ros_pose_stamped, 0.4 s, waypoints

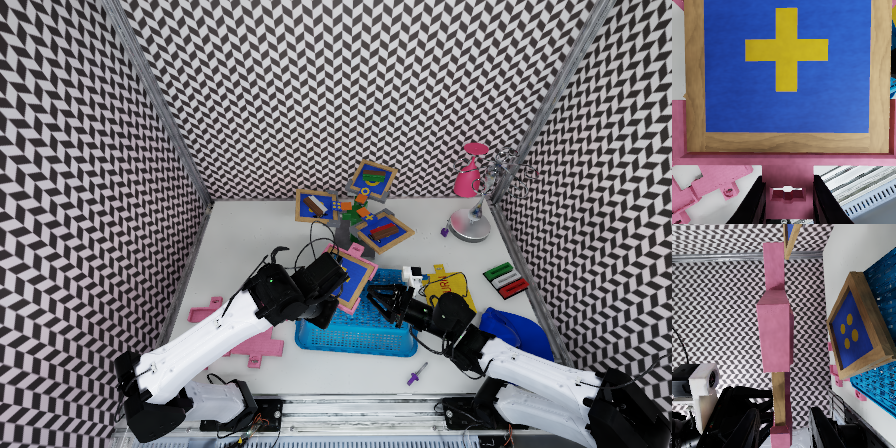R 221 -24 230, 48 88 -4, -3 -3 -100, 36. L 184 100 243, 35 -18 -92, -49 -87 -2, 32. Camera -107 58 905, 63 1 -78, -1 -100 -1
right_pose: {position: {x: 0.2211, y: -0.0237, z: 0.2297}, orientation: {x: -0.697, y: 0.185, z: -0.166, w: 0.673}}
right_gripper: {position: 0.0356}
left_pose: {position: {x: 0.1845, y: 0.0995, z: 0.2429}, orientation: {x: 0.947, y: -0.250, z: 0.196, w: 0.044}}
left_gripper: {position: 0.0316}

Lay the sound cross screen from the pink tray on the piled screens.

right_pose: {position: {x: 0.2291, y: -0.0080, z: 0.2334}, orientation: {x: -0.683, y: 0.183, z: -0.170, w: 0.687}}
left_pose: {position: {x: 0.1844, y: 0.0984, z: 0.2439}, orientation: {x: 0.947, y: -0.252, z: 0.196, w: 0.044}}
left_gripper: {position: 0.0000}
